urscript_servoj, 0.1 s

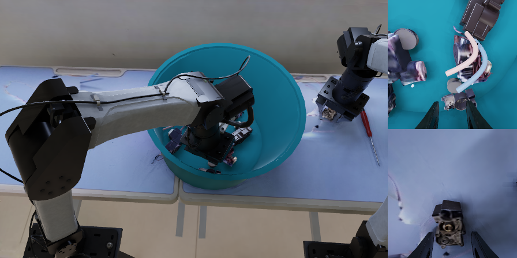R joints 2 114 78 -53 0 36, 363 -301 16, 0 0 -100, -57 -82 0, 48. L joints -53 110 80 -58 4 -27, 208 12 54, -3 -8 -100, -44 -89 9, 35. Camera -72 7 719, 47 6 -88, 7 -100 -3
servoj([0.0284, 1.9928, 1.3576, -0.9298, 0.0063, 0.6354]) # right
rq_move(121) # right
servoj([-0.9318, 1.9129, 1.4021, -1.0082, 0.0757, -0.4725]) # left
rq_move(157) # left

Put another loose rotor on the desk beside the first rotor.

servoj([0.0248, 1.9390, 1.4136, -1.0284, -0.0111, 0.6073]) # right
rq_move(119) # right
rq_move(156) # left
